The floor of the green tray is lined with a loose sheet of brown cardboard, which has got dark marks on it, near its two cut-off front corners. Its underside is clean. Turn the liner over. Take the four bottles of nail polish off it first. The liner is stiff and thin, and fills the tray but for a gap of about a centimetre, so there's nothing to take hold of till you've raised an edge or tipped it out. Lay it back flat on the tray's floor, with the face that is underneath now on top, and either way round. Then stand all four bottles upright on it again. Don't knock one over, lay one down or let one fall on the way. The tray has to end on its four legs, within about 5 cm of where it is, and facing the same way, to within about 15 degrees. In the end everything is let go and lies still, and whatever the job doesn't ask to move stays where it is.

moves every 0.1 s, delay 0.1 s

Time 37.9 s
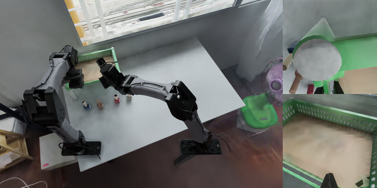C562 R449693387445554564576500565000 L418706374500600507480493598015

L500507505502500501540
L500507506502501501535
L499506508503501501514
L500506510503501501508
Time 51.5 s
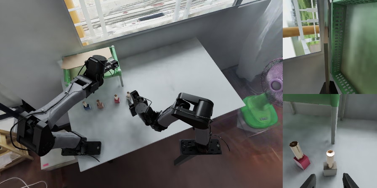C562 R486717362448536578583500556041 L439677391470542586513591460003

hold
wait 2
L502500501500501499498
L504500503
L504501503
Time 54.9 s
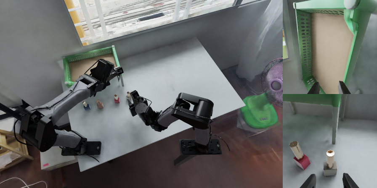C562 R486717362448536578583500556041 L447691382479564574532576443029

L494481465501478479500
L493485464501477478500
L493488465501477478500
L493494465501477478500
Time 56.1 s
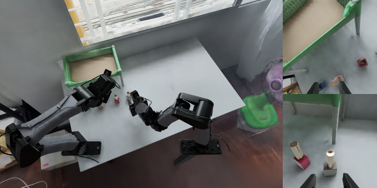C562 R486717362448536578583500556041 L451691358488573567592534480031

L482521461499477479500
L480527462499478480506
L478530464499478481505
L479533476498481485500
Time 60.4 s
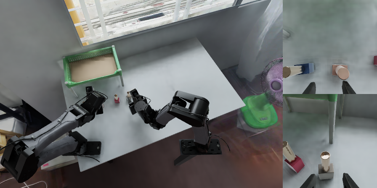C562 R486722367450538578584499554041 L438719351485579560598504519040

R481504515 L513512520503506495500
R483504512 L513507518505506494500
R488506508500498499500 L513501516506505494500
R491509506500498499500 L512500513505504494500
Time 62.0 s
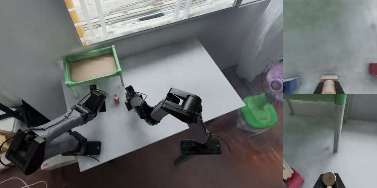C562 R479722372447535577583500556014 L442724357493577563599499513017

R501470499 L500468501
R500451500 L500449501
R500433500 L500435502
R494423503 L497434501
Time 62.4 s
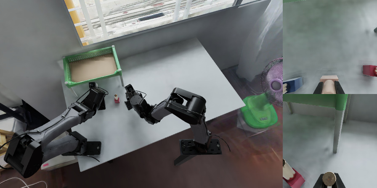C562 R479717372448537577583499556014 L443715359494576565599497513017

R493427504 L492440498496500502490
R489439506 L488445500494500503490
R487447507497500495490 L488446503494500503490
R484450508497500495490 L489449507494501504490
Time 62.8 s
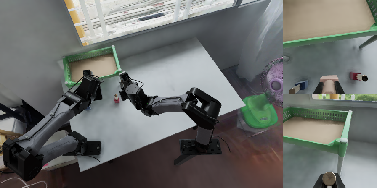C562 R472692376446533578582501557014 L442691363494574567599495514017

R484448508498500496490 L490451509493502504490
R492465504498501496490 L492469503494502503490
R500487500498501495490 L495485497494502502490
R506507497497501494490 L498499490494502502490
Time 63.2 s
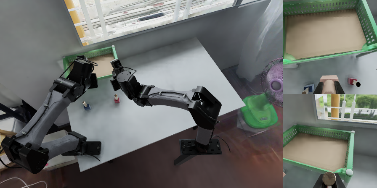C562 R466676379446531578582502557014 L440679368493574567599496515017

R507509497497501494490 L499500491495502502490
R505505498498501497490 L499497494497501501490
R505502498 L499496496
R504499499 L500495498
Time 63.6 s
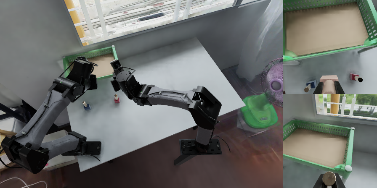C562 R467679379447535577582500557014 L440680366493577564599498513017

R503498499 L500495499
R502496499 L500498500
R502495499 L499500500
R502495500
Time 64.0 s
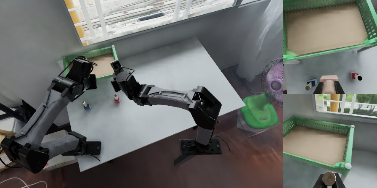C562 R467680379448537577582499557014 L440679366493577563599499513017

R502494500
R502495500
R502495500
R502495500
R502495500
R501496500
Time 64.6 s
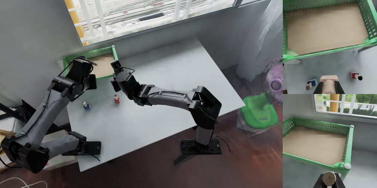C562 R468680379448537577583499556014 L440679366493577563599499513017

R501497500
hold
hold
hold
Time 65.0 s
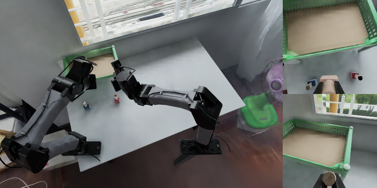C562 R468679379448536577583499556014 L440679366493577563599499513017

R492499497500498500490 L486497502
R483498495500496500490 L471495504501499500490
R476497494500494500490 L460493505
R476497495500494500490 L474491503503502500490
R467502494500492499490 L479490509504507499490
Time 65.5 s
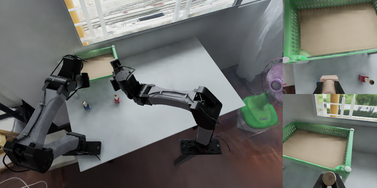C562 R466674378446533577582501557014 L427680367488580559598500520017

R460510494499490496490 L478490516505510499490
R463515494498491495490 L482489516505509499490
R461515496498490495490 L494490527505512500490
R460514499498489495490 L507491536505516500490
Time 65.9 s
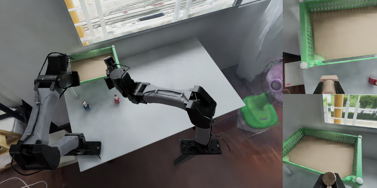C562 R459672378443532576580502559014 L419680369489580559598500518017

R455514508499489495490 L508492545505515499490
R455517513499489494490 L504493548506512499490
R459522520499490493490 L499492549506508499490
R464525525498492493490 L496492549507506499490
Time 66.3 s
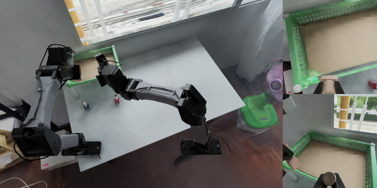C562 R446670382438531572576503565014 L420681382498581559600500505017

R470526531498493493490 L493491549507505499490
R473527533498494494490 L492492548506504499490
R474532531498494494490 L491496547506503500490
R474538528498494493490 L491501546506503500490
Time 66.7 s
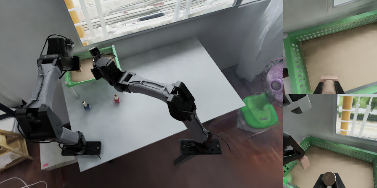C562 R441671392437531572576503565014 L417681394499580560600499503017

R479549518498494493490 L493513534505503499490
R484557510498494493490 L495522525505502499490
R488557504498494494490 L499522516505502499490
R489554502499495495490 L502524510504502499490
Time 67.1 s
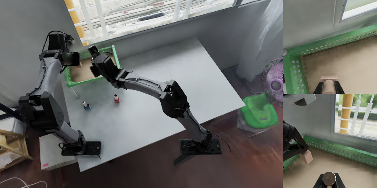C562 R438678397438534571575502566014 L414686403499579561600499502017

R490547502500495497490 L503521507503502499490
R491540503500496497490 L503516507503502499490
R491532502500496498490 L503511506503502499490
R491528503500496498490 L503509506503501499490
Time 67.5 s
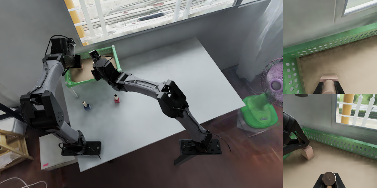C562 R437685397438535570575501566014 L414691403499578562600500502017

R491527502500495498490 L503509504
R491529502500495498490 L504509503
R492530502500496497490 L504509503
R492530502500496497490 L504508502
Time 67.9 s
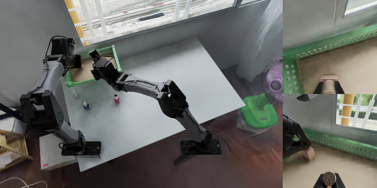C562 R437684397437534570575502566014 L414691404499577563600500502017

R494528502499496496528 L504508502500501499526
R497519501499497497528 L504508502500501499526
R499507501500499499523 L504508502500501499522
L504509501
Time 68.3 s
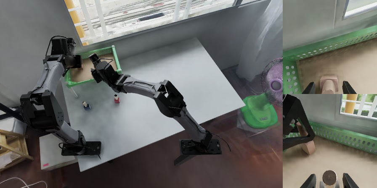C562 R435692398436536568573500569041 L414691405499577564600500502041

L503508499
R500502499 L502505500
R500502498 L502502500
R504480494500500501500 L501484496501500499500
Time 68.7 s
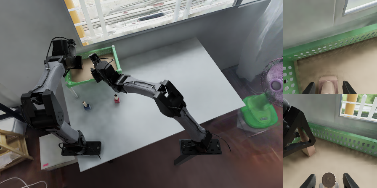C562 R435691398436535568573500569042 L414693405500577564600499501041

R508458489501499503500 L500468492502500500500
R514439481502499504500 L501455487
R519420474502499505500 L503442483
R517423478503499506500 L503449484
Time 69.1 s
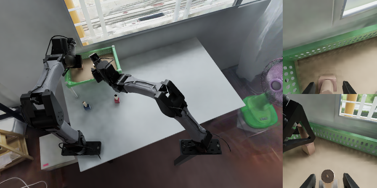C562 R437688397436536568573500569042 L415689404500577563600499501041

R518428469503499507500 L508449469505501501500
R521444461501498504500 L513450456506501501500
R524468457 L516462447504501500500
R525476457499500500500 L516477444
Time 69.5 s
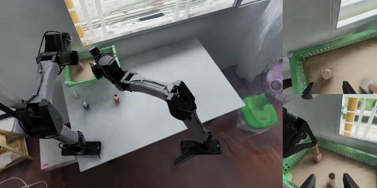C562 R441671389432530567571501571042 L415675399500573569600499501041

R528486463499502500500 L517501447497501499500
R529491469499504500500 L515515450493500499500
R530498474499506501500 L513518453493499499500
R529500477499507502500 L511514454494498499500
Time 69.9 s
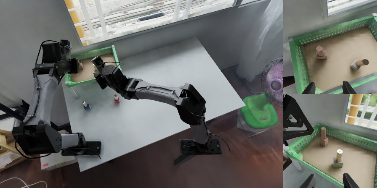C562 R448677376433538564569498573042 L420676383502573568600499498041

R522491485500506504500 L506506464496497500500
R521492487501506505500 L504506465496497500500
R522494489501507505500 L504509464495497501500
R520491490501506506500 L502510466495497501500
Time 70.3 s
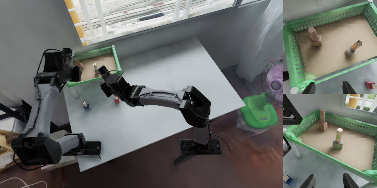C562 R453685371436542564570497572042 L423678376504574567600497498041

R519491487501506506500 L502510461496499502500
R520491485501506507500 L500510458498501502500
R524495481501506507500 L499515452498504502500
R524496480501506507500 L497517452498506502500
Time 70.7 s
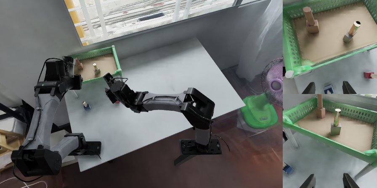C562 R459693366439545565571496570042 L424682367504576565600497497041

R523497481501506507500 L496521455498509502500
R523497482501507508500 L497526457497512501500
R523498483501507508500 L499527458497515501500
R523498483500507508500 L501527459498517500500
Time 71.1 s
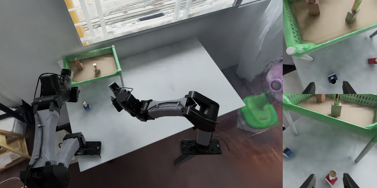C562 R466702359440548565572495570042 L420690355506576565600498493041

R521500485500507508500 L505529463499518500500
R519502487500507508500 L508531466499519500500
R511504495501507508500 L514533476499518500500
R504503502501507507500 L515529486500516499500
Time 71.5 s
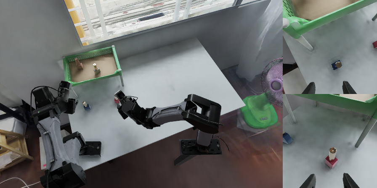C562 R472711353442549565573496568042 L417700345512577563599499483041

R498502508502506507500 L515524493501513499500
R498503507501506505500 L510511498503509500500
R498503508501505504500 L506506503503506501500
R497500509501505504500 L505504506503504501500
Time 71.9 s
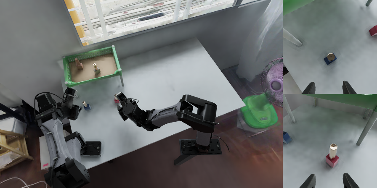C562 R472714353441547566574498567042 L420708342519578560596497473041

R496500511501505503500 L505507506502503501500
R497500512501505503500 L505508505
R496496513501504503500 L503507504
R493492513501504504500 L502507504
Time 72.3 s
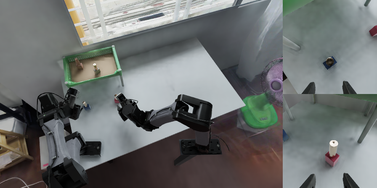C562 R471718354442548566574497567042 L421710344520577561595499469041

R491491512501503504500 L501507503
R490491511501503505500 L501507503
R491490509501503505500 L499505501
R493489507501502504500 L499503500
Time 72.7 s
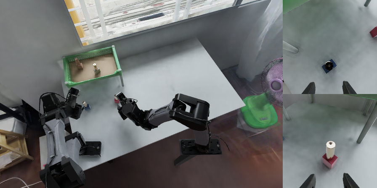C562 R471719356443547567575498566042 L421712346521576561595499469041

R493487506501502504500 L499501498
R493486506501502504500 L499501498
R493486506501502504500 L500502497
R494486505501502504500 L500502497
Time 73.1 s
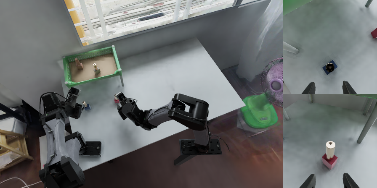C562 R470719356443547567576498566042 L421713346521576562595499469041

R496489504500502503500 L500502497
R499494503 L500501497
R501496502 L500500498
R501498502 L501500498
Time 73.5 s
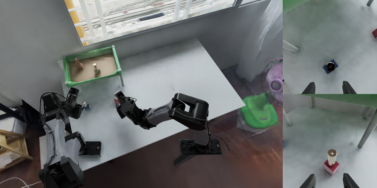C562 R469717357442545568576499565042 L421713346520576561595499470041

R502499501 L501500498
R502499501 L501500498
R502500500 L501501498
R502500500 L501501498
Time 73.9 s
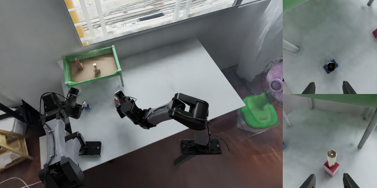C562 R469716358442545568576500565042 L421713346519577561596499470041

L501501498
hold
hold
R500498500
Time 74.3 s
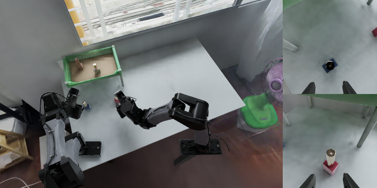C562 R469717358443546568577500564042 L421713345520577560596499470041

R500497500
R500497500
R496508510500500499500 L506509506500502499500
R492519519500501498500 L512518512499504499500
R491523521 L512519514500504499500
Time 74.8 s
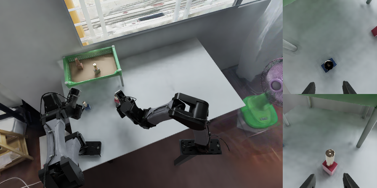C562 R469716359443545569577500563042 L423715345522578559595497469041

R488529517499499497500 L504517519501500501500
R485524511499496498500 L496514524503496502500
R480513507500495500500 L493510525505495503500
R480507505501494501500 L491506523506495503500
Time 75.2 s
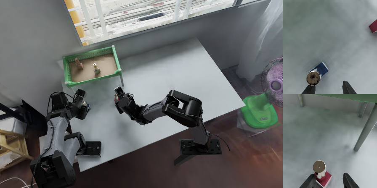C562 R467721366447546571580499560042 L426722347525580555594494466041

R485508501501494500500 L491499521508495503500
R488511499500494500500 L492496518508496503500
R491513498500495499500 L494496515506497502500
R492513498500495499500 L495497512505498502500
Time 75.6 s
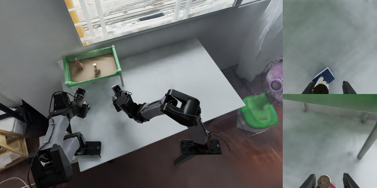C562 R464719368445544571579500561042 L425724350522579557595496469041

R493513498500495499491 L496497511504499502491
R493513497500495499491 L497497509504499502491
R493513497500495499488 L497497508504499501488
R493512497500495499493 L497497508503499501493
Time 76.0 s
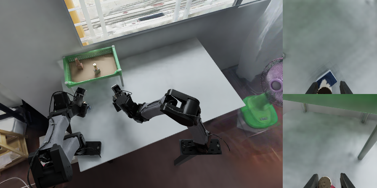C562 R463719368445544571579500562030 L425724351521578559595497469030

R495511497500496499470 L497498507503499501470
R496505498500497500473 L497497507503499501473
R497501499500498501486 L498498505502499501487
R497501499500499501486 L499498503502500501487
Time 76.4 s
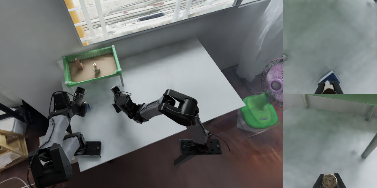C562 R462721367443545569577499564015 L424724353520577560595498470014

R498501499500499501486 L500498502501500501487
R498485500 L500484500
R499469499 L500469500
R500450500 L500450500
